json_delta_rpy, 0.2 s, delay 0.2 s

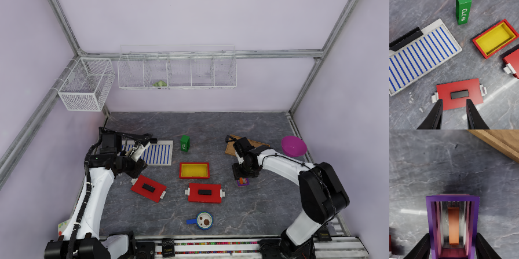R 301 -173 46, 18 2 -98, 12 -99 0, 52. L 286 263 187, 47 -33 -82, -58 -81 -1, 30. Camera -118 63 894, 64 -2 -77, -2 -100 1

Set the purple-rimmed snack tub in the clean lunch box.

{"right": {"position": {"x": -0.8, "y": -0.1, "z": -4.7}, "grip": 0.44}}
